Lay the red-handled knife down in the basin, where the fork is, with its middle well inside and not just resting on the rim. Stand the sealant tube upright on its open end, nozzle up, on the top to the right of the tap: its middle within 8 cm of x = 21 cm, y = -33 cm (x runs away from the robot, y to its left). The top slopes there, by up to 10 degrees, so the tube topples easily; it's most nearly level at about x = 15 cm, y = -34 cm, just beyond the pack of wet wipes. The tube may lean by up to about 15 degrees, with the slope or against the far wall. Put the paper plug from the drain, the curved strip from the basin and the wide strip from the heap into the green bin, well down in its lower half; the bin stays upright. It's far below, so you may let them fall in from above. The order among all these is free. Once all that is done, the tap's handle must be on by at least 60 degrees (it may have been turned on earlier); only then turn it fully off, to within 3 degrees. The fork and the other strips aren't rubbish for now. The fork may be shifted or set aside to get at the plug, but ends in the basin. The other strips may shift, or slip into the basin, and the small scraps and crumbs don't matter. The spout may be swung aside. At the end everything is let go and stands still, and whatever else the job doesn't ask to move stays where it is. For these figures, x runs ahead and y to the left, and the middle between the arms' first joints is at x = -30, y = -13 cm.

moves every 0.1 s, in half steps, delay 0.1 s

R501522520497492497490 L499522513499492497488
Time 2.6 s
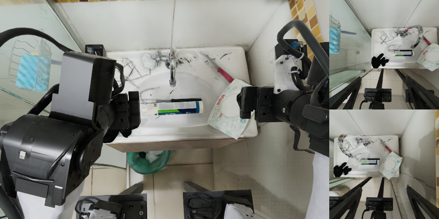C575 R552616289495588547600503505092 L469614285496588548600502504092

R500544541496484494490 L500544526495482496488
R499562556492476492495 L499560534494474493494
R497550540492478492500 L496546524496478494500
R495546539493476491489 L495546524495476496488
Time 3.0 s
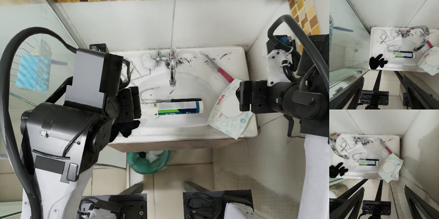C575 R553623296494590544599501511083 L470621289496589545599499511081

R494546547496472490489 L492546529496472494488
R496558557494470489494 L491560537493468495494
R497550540493476491500 L489548528495474496500
R497548540495474491489 L489546528497474497487
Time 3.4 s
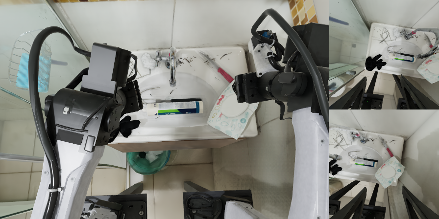C575 R553633304493592539597498523072 L471632294494591540597496524069

R495546548496472490489 L487546531497470497487
R496560557494470489495 L487560536495468496494
R495548543493474491500 L487548525494474498500
R498544542496474490489 L487548525494472498487
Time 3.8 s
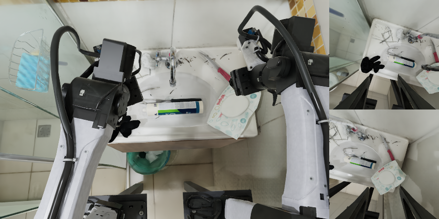C575 R552641311491593535594496533061 L471639299492592537594494534057

R496542550498472490489 L487548531497470497487
R498552562498470488494 L487562538495468496494
R498534551499476491500 L486548524494474498500
R501530550502476490493 L487548525496474498489
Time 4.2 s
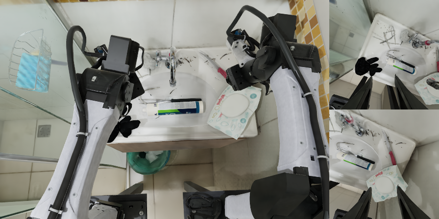C575 R552652317490595528590496544051 L471648304491594533589493546044

R502532557505474489493 L491550533497472497489
R501548565503472488500 L491566537495468496494
R500538548499478491500 L489554526494474498500
R501540544501478492500 L492552525496474498493
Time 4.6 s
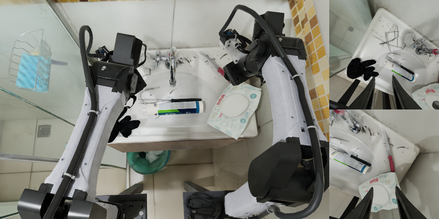C575 R553661324491596525584494554044 L471657309490595529582492556033

R505540550504478491500 L494554530497474497493
R508554553504478491500 L496570535495472496500
R506544539501482492500 L494552526496478498500
R506546537501482492500 L498550525499480497500
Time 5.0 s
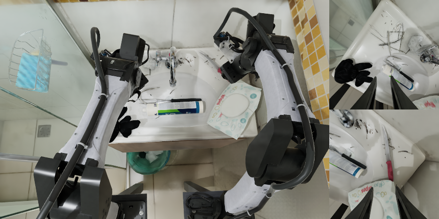C575 R554673330491597521578494562044 L471669313488597523574493567027

R508548542503482493500 L504550532501480498500
R510558545503482493500 L507562531497480497500
R510550534500484494500 L505552526496482498500
R507520525502488494500 L507536529502484496500
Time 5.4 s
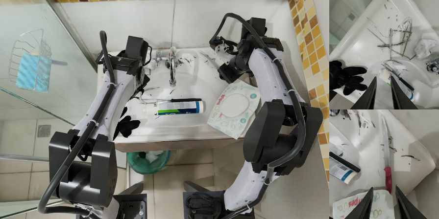C575 R554683333492598519574493567044 L472680316487597519568495573027

R505496524506492496500 L510524534505488498500
R505484524508496497500 L512520535505490498500
R505486524508496497500 L509518532505490498500
R504488521508496497500 L509512530505492498500
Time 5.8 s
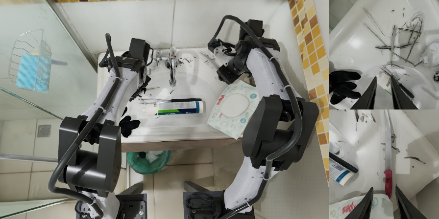C575 R555684334492598519572493569044 L472686318487598517563495577027

R505488519508498497500 L510506528505494498500
R503492514 L510504528505494498500
R503496508 L511504526505496498500
R500498504 L511506526505496498500
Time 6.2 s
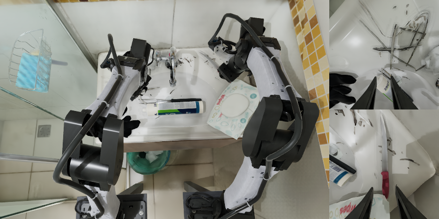C575 R555683336493597522572490569044 L473688320487598516561495579027

L511506526505496498500
L512500524507498499500
L511494522507498499500
L509492519506500500500
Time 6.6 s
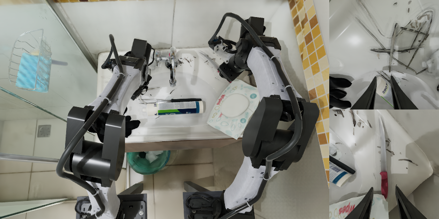C575 R555683336493597522571490569044 L473690321488598516560494580027

L508492516
L508492516
L508492516
L507494516
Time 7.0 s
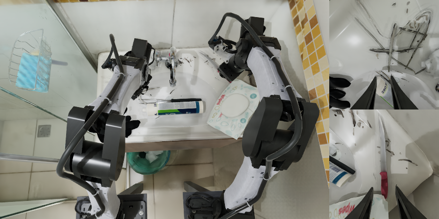C575 R555683336493597522571489569044 L474689321488598518560493580027

L502496510
L500498506
hold
hold
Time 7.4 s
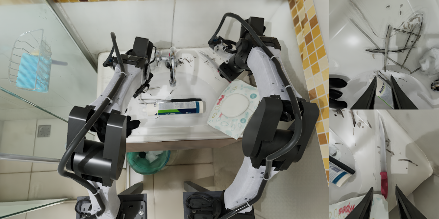C575 R555683336493597522571489569044 L474689323488597519560492580027

hold
hold
R500516500 L498514499
R500532500 L498528499
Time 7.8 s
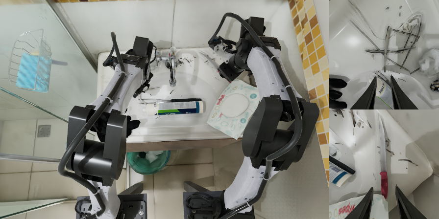C575 R555683337493597523571489569044 L474689323488597520560492580027

R499544493 L500536496
R498552484491500501500 L497540486
R497548481491500501500 L496540479493500501500
R498540484493500501500 L495540476491500501500
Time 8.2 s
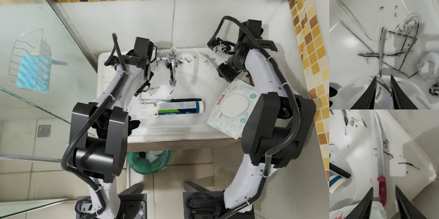C575 R555688338493597524571488569044 L475693326488597522560489579027

R498526484 L497532477491500501500
R498518484 L496524479494500500500
R498514484 L496524479494500500500
R498514484 L495526476493500501500
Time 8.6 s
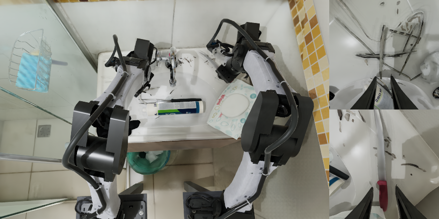C575 R555690338493597523571488569044 L475693326488597522560489579027

R497514486496500500494 L495524476492500499494
R497512486496500500494 L495524476492500499494
R498508488497500501488 L495524476492500499488
R499504493497500501488 L497524477492500499489
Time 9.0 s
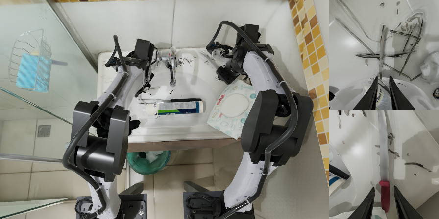C575 R555692337493597522571490569034 L475693325487597522560490579017

R499500497500500500488 L498524480492500499491
R500498500500500500488 L498524480492500499493
R500498500500500500488 L498524480492500499495
R500496500500500500488 L499522482493500497500
